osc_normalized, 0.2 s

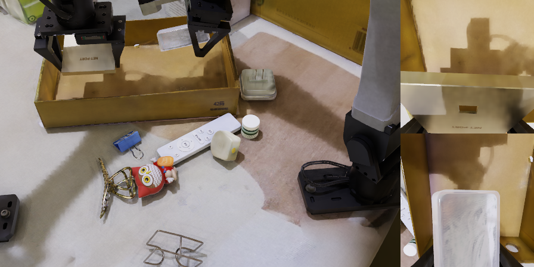R 263 -79 109, -1 22 -98, 100 0 -1, 60. L 230 104 102, 2 0 -100, 0 -100 0, 88. Camera -328 -29 566, 64 -6 -77, -9 -100 -1

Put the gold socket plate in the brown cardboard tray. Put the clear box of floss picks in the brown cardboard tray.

[0.000, 0.000, 0.000, 0.000, 0.000, 0.000, -0.19, 0.000, 0.000, 0.000, 0.000, 0.000, 0.000, -0.78]
